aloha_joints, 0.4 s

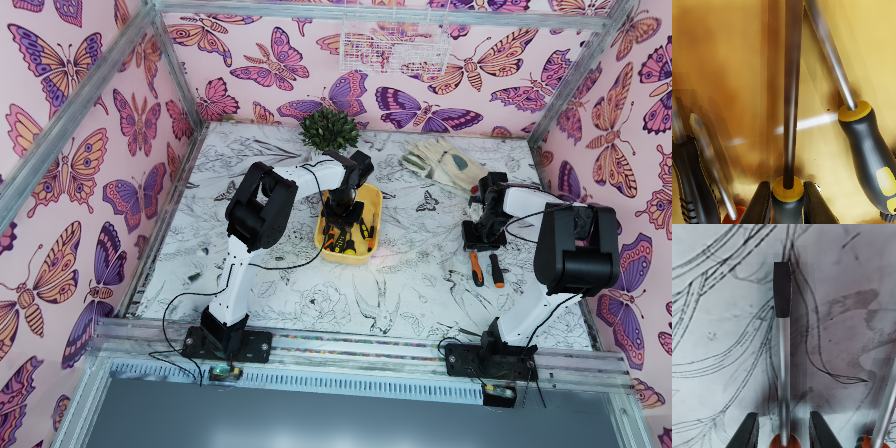R joints -1 99 58 -47 0 -1, 296 -307 17, 4 0 -100, 1 -100 0, 29. L joints -35 125 95 -58 6 -23, 335 46 22, -3 -11 -99, -22 -97 11, 18. Camera -198 48 854, 55 2 -84, 6 -100 1
[-0.610, 2.175, 1.666, -1.008, 0.112, -0.398, 0.21, -0.013, 1.722, 1.016, -0.821, -0.006, -0.017, 0.34]

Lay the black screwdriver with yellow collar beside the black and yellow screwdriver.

[-0.608, 2.154, 1.706, -1.066, 0.112, -0.395, 0.00, -0.014, 1.693, 1.061, -0.898, -0.011, -0.016, 0.35]
